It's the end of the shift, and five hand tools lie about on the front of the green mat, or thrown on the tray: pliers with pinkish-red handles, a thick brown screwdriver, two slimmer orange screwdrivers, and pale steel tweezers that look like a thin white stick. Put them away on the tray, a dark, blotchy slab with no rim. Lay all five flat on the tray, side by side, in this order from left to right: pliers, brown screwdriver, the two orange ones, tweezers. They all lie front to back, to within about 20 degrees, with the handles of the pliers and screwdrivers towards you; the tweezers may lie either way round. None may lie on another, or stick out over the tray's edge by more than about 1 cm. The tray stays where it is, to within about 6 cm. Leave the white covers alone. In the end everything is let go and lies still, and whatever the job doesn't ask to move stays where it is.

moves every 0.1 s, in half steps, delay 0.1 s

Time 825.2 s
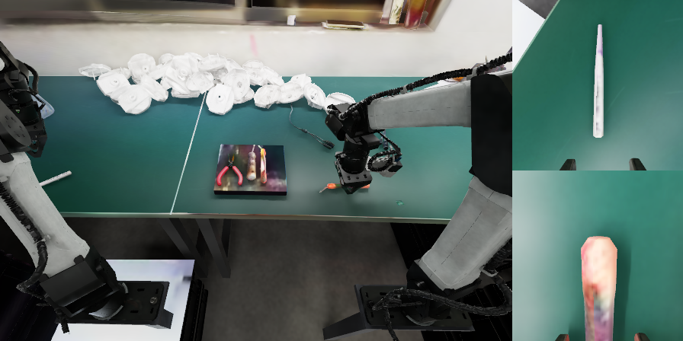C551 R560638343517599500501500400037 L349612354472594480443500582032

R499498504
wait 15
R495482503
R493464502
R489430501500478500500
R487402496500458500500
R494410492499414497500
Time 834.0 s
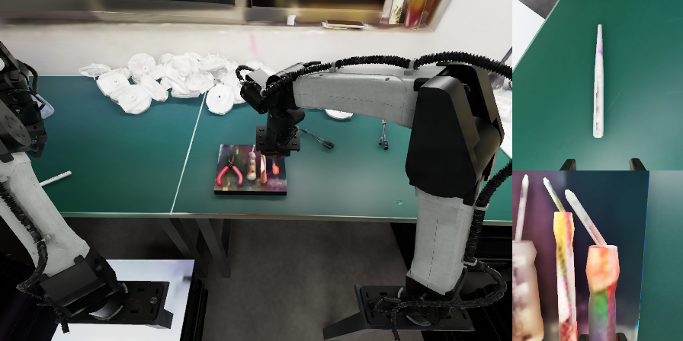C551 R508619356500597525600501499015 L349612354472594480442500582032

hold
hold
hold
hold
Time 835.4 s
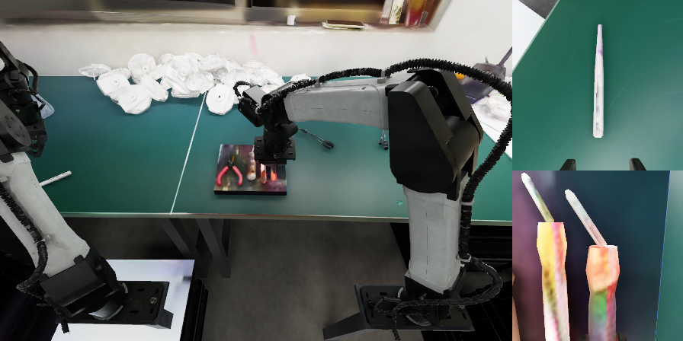C551 R507629357501597525600499499015 L349612354472594480442500582032

R505520510
R506518508
R506514508
R506514506
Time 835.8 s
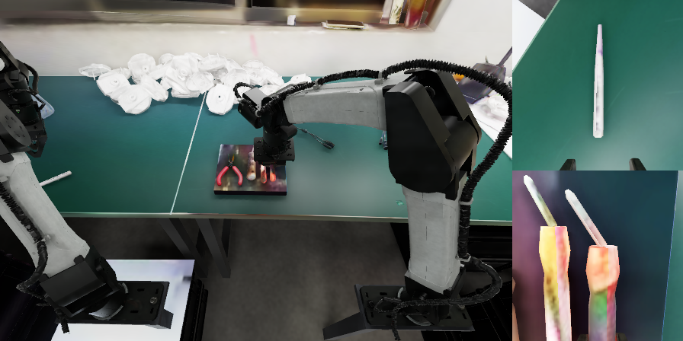C551 R507630358501597526600499500015 L349612354472594480442500582032

R506514506
R506514506
R506512506
R501508503
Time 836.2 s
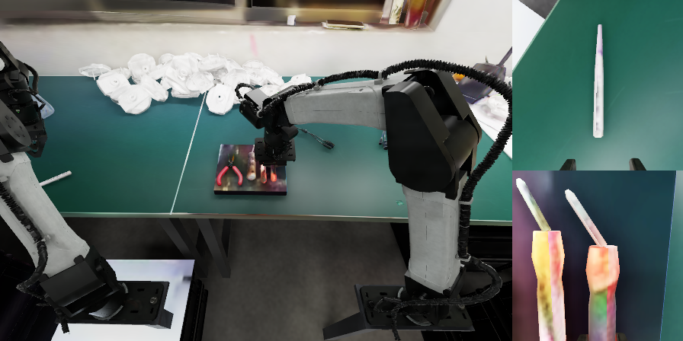C551 R508632359501597526600499500015 L349612354472594480442500582032

R498504499
R494500498
R497500497
hold
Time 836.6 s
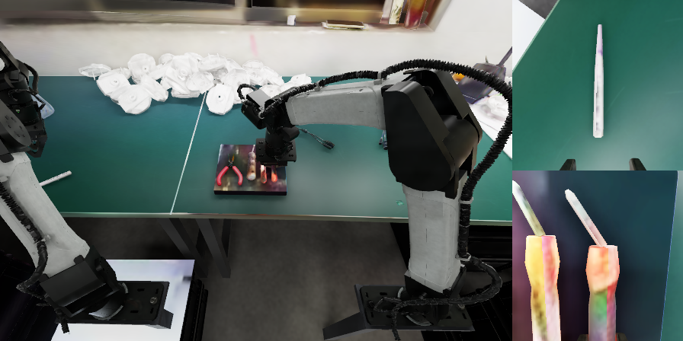C551 R508632359500597526600500500015 L349612354472594480442500582032

hold
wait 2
R501498498500500500514
R500498500500500500508
R500498500500500500506
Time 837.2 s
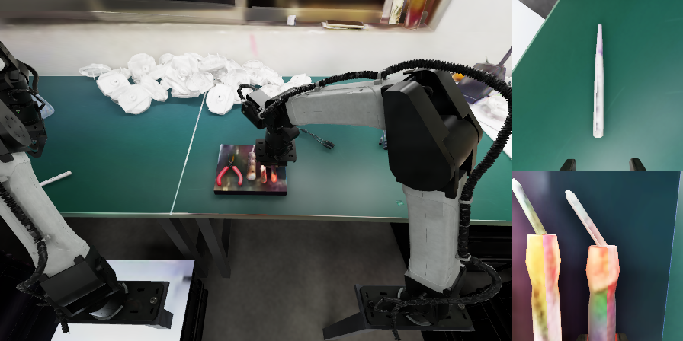C551 R508632359499597526600500501025 L349612354472594480442500582032

hold
hold
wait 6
R499484496 L498502499500514500500
R500470492 L497504497500526500500
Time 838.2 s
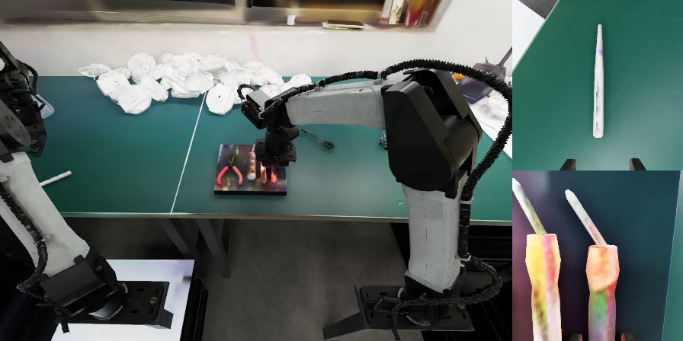C551 R508632359499597526600500501022 L349612354472594480443500582032

R501422482 L491508495500560500500
R501374475 L485496495503588503500
R525332466506502502508 L476478503511612505500
R554314454510502503508 L467468513516626509500
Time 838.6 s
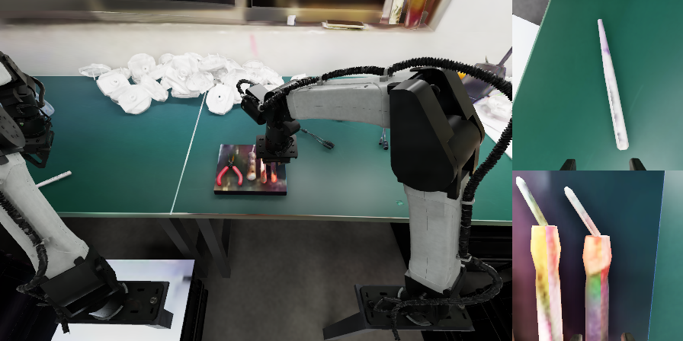C551 R508622358499597525600500501025 L350619349472594483472509596032

R610350442511504499520 L464474522518636510500
R650392442511504497516 L467482525516642509500
R682440447511504493525 L468486530518644510500
R687466457511504491517 L472482531518646510500
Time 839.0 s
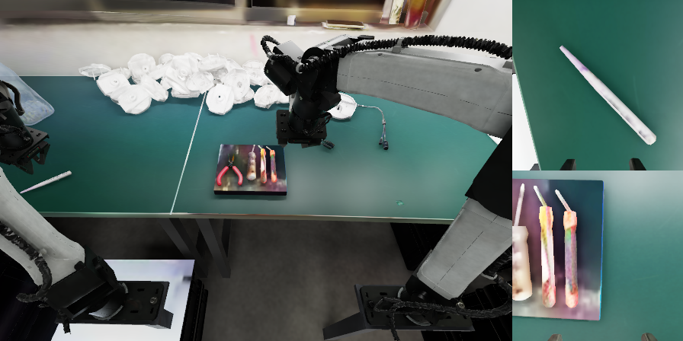C551 R526602349497595531600503498053 L347620346472596504533506594032

R676474464515498492525 L475478532520648510500
R665476467516496495517 L480476531522650511500
R642478475520492498520 L485478527524650510500
R619480482519490500512 L490482524522650509500
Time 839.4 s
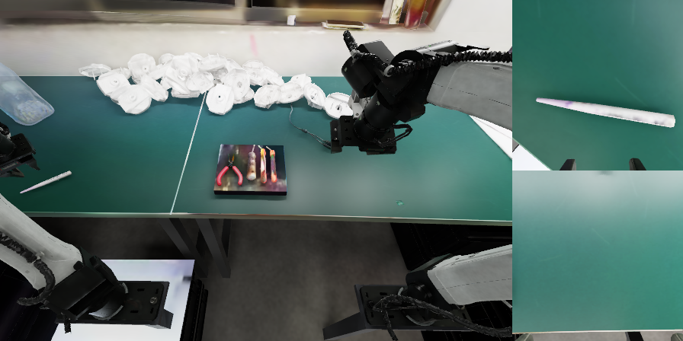C551 R557600341503594535600499492083 L343621345484596523583500555032

R578488491516486501510 L492486525523650507500
R551494499515486500505 L495496522520652502500
R519494506512486502500 L507504511515650498500
R503492509512490502500 L516506501514648494500
